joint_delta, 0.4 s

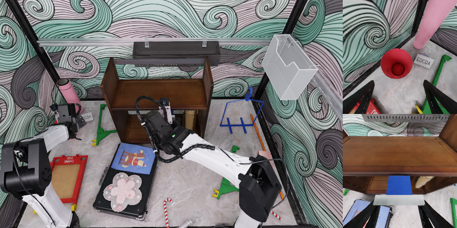R joints 51 98 82 -27 41 31, 373 -30 258, 87 -1 -50, -1 -100 0, 72. L joints 8 105 66 -8 -26 -24, 453 447 126, 55 53 -65, 69 -72 0, 99. Camera -127 -54 880, 65 0 -76, -1 -100 -1

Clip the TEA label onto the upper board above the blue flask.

R500500500500500499459 L503498503499491492501
